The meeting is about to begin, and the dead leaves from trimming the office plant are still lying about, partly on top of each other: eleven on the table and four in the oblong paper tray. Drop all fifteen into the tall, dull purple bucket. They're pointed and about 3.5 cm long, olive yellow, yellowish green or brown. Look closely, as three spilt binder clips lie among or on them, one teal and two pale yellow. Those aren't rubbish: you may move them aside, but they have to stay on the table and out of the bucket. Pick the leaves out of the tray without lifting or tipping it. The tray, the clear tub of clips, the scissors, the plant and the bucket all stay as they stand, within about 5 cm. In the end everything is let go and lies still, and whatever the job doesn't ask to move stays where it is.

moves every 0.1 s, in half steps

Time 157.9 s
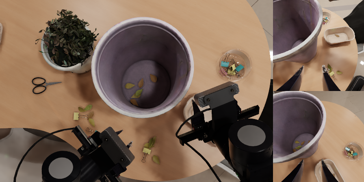C581 R524644263469566568594509533031 L482648241556565551561509421031

R544548482478522495500 L521560463492498506500
R543552483478522495500 L521564468492498506500
R544560485478520495500 L521568475491498505500
R546566486480520493500 L521570484493498505500
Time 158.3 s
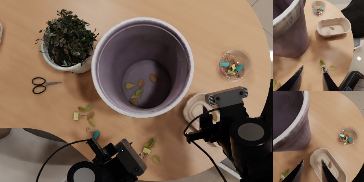C581 R531653260480575563598509520031 L486660234555569547560506420031

R547570487480518493500 L522572487493496505500
R536552491484514494500 L516552493496496505500
R529554493485514496500 L516556500495498503500
R531568494483516496500 L517570504493498505500
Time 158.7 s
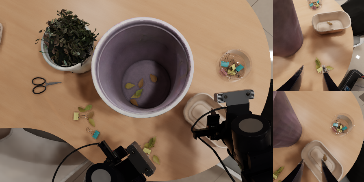C581 R538663258488581557599508509031 L490670231554571545560505420031

R532580493478518495500 L519586503491498508500
R525562498484514494500 L514562502492498506500
R523568498484516494500 L511560509493498505500
R523576498481518495500 L510570513493500505500
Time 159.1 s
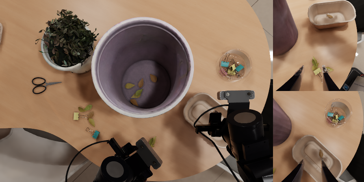C581 R543674258496586550600506499031 L493681232552575542560503420031

R521586497480518493500 L510584513492500506500
R518570494484514494500 L508564509493500505500
R514558496485512496500 L507550511495500503500
R511552499487512497500 L505546512495500503500
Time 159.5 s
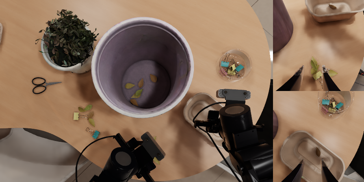C581 R545685258502590543599503490031 L495693234550578538560501420031

R510550498488510495500 L503546513495500503500
R508542496488508495500 L503536513
R507534495490508497500 L504526511497500503500
R505532494490506497500 L501524508
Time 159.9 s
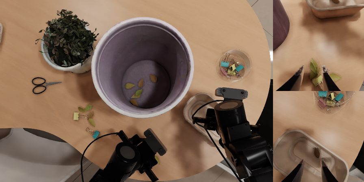C581 R545691258504592538599502485031 L496698235549579537560500420031

R505526494491506495500 L501524506
R505526494493504496500 L501524506
R506526492493504496500 L498524506497500503500
R507528495491504495500 L498524506
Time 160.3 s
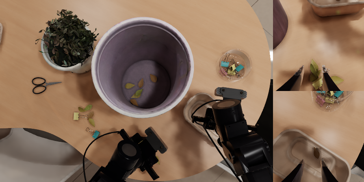C581 R546694258506593537598500482031 L496701236549579536560499420031

R507526495493504496500 L498520506
R505518494493502496500 L500512503
R505512494494500498500 L499508502
R505512494 L499508502
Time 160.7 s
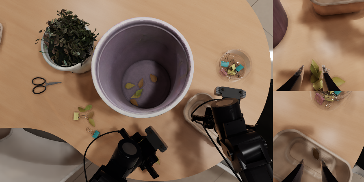C581 R546695258507593535598500481031 L496702236549579536560499420031

R505512494 L499508502
R505512494 L499508502
R505508494 L497506500
R503504497 L497504500
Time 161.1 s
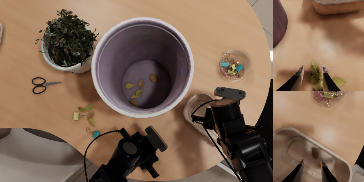C581 R546696257507594533598499481031 L496703237549580536560499420031

L498504499
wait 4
R501512498501496498500 L500504500499486502500
R501524498501492498500 L500504503497472500500
R501530498500490500500 L500506503497462500500
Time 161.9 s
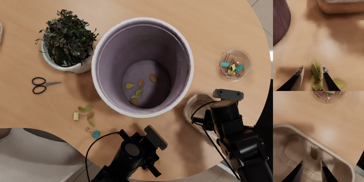C581 R547700256508594532599497484031 L496704237544581540568500426031

R499526504503490503500 L501504506500460500500
R496526505503490503500 L498502506501460498500
R495528503503490503500 L496502507501462498500
R495526503503492503500 L496514505501476498500
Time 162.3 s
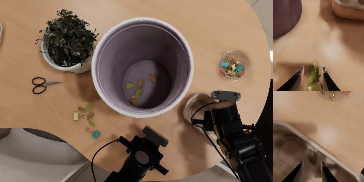C581 R547706256506594534599497489031 L496705237534581548582500442031

R496526502500494503500 L498526506501488498500
R496526502 L497528503
R496528502 L497524503
R496528499 L499516504
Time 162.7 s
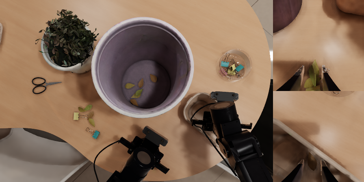C581 R547711256506594534599498490031 L496710237533581548583500444031

R495526496 L499512504
R495518496 L499506504
R494514498 L499502504
R495514496500498503470 L499500504500496500470
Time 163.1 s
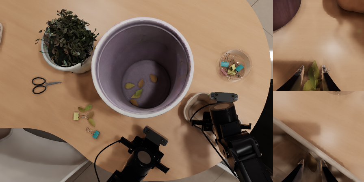C581 R547712257504593535600499491023 L496711237533581548583500444024

R495514496499498502470 L497500503500496500470
R501514493496500499484 L497500503502498501484
R502514491496500499486 L497502500500498500494
R502514491496500499486 L498502499500500500495
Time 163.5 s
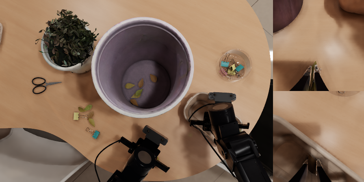C581 R546712257504593536600499491015 L496711237532581550584500445005

R501512493497500500486
R501512493
R501492496 L498494499
R503472497 L498486499
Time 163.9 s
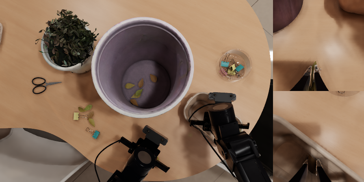C581 R546712256504594535600499491015 L496711237532581550584500445005

R503442497 L489462483
R499416502 L480438468
R497410503 L488436480
R497416500 L495452493
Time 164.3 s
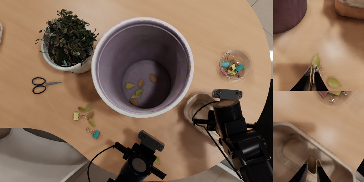C581 R547700257505594533600498490015 L493702234532581549584500445005

R496446499 L500478497
R497472497 L500486500
R497484500 L502490501
R496484502 L503490503
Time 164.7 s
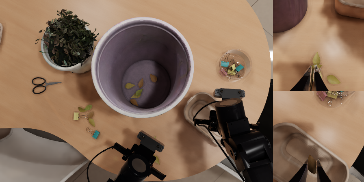C581 R547697256505594533600498490015 L493701233531581549584500445005

R495484503 L503488503
R495484503 L503488503
R496486502 L503490503
R496488502 L502494501
R497494503
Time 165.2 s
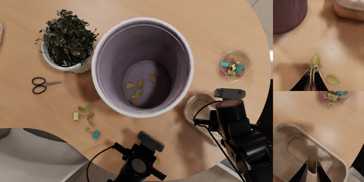C581 R547695257504594534600499491015 L493700234532581549584500445005

hold
hold
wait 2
R497472500507492501490 L498470496503500497496
R496444502516486503490 L496440492507500495496
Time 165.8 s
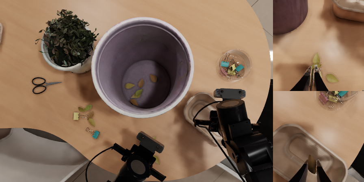C581 R547692256503593536600500494015 L493696233533580550584500445005

R490412502523482506490 L491408492508502494496
R485400506528478507490 L485396496508502494496
R478400505526478506490 L477396502508502496496
R471404504526478506490 L472400508508504496496
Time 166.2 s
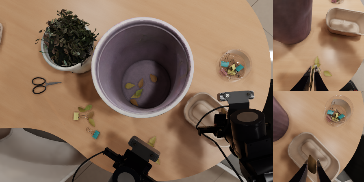C581 R543673257493586551600504507015 L491675234537574556583499445005

R461406506526476506490 L468404520508504496496
R454402508528476507490 L467406527507504495496
R447404513528478507490 L466410537507504495496
R442408517528478507490 L466414544508506496496
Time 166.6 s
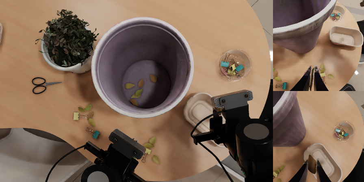C581 R534655259481575563597506522015 L484654240541568560583499444005

R433418524528476507490 L467424558508506496496
R426426529528476507490 L468436567505506497496
R429450535523480506490 L478456567504506498496
R436468535519484505490 L484470562504506498496
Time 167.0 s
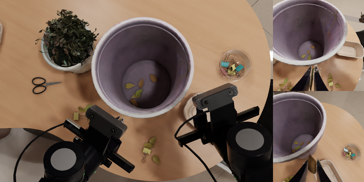C581 R521641264468563571593506537015 L478640254545563563582499443005

R444476536517486504490 L488480561504504498496
R443482541519484505490 L495488566503504497496
R444488542517486504490 L496494567503504497496
R451492540515488504490 L499502557503504497496
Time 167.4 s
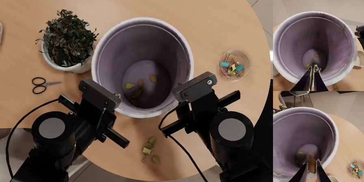C581 R511639271460555574589504545015 L477637267547560565582498443005

R460494532512490505490 L500504544
R470496527512490505490 L503502537504504498496
R475498524512492505490 L503508531
R478500520510492503490 L505508528
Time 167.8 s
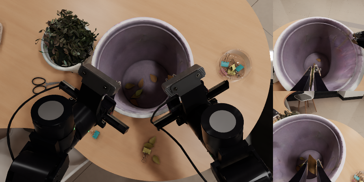C581 R506638275455550575587503550015 L477636273548558566581498442005

R480502517509494502490 L504508524501504498496
R483504517507494501490 L503510518
R484500516507494504490 L502508517501502498496
R486500514507496504490 L502508517
